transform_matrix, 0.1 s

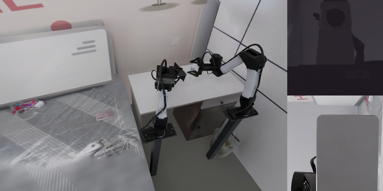R 381 -61 365, 30 95 -3, -1 -3 -100, 92. L 346 37 351, 33 -94 -7, 4 -6 100, 75. Camera -480 538 1061, 68 -18 -71, -26 -97 0
right matrix: 0.955 -0.009 0.297 0.381 -0.297 -0.031 0.954 -0.061 0.000 -0.999 -0.032 0.365; gripper: 0.092
left matrix: 0.943 0.041 0.330 0.346 0.332 -0.060 -0.941 0.037 -0.019 0.997 -0.070 0.351; gripper: 0.075

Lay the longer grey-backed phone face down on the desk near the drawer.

right matrix: 0.965 -0.014 0.260 0.385 -0.260 -0.003 0.965 -0.050 -0.012 -1.000 -0.007 0.375
left matrix: 0.964 0.017 0.265 0.341 0.266 -0.010 -0.964 0.018 -0.014 1.000 -0.014 0.374; gripper: 0.034
